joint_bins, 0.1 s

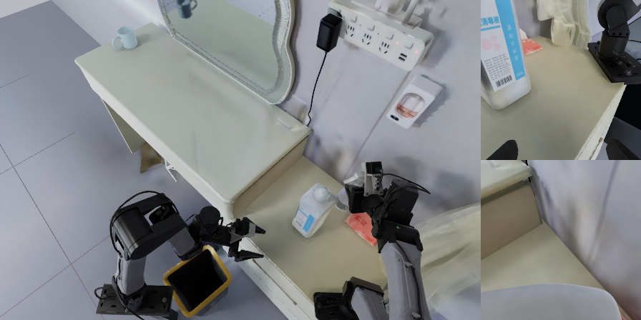R joints -17 51 35 -19 -23 -13, 301 -326 183, 83 17 -54, 16 -99 -6, 37. L joints -50 112 26 71 45 10, 157 -53 75, -11 -97 -20, -99 11 1, 72. Camera -117 -2 932, 56 2 -83, 3 -100 0

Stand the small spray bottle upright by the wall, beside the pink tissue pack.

129 138 123 141 131 127 87 128 128 128 128 128 128 198
